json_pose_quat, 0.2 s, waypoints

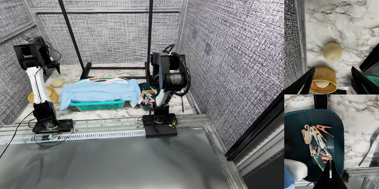R 197 -307 107, 14 -2 -99, -3 -100 2, 3. L 435 452 104, -2 -1 -100, 26 -97 0, 86. Camera -496 -160 669, 75 -6 -66, -8 -100 0
{"right": {"position": [0.197, -0.307, 0.107], "rotation": [0.011, 0.997, -0.013, 0.073], "gripper": 0.003}, "left": {"position": [0.435, 0.452, 0.104], "rotation": [0.001, 0.992, 0.129, -0.009], "gripper": 0.086}}

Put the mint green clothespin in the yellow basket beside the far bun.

{"right": {"position": [0.200, -0.307, 0.112], "rotation": [0.012, 0.996, -0.013, 0.084], "gripper": 0.000}, "left": {"position": [0.435, 0.452, 0.103]}}
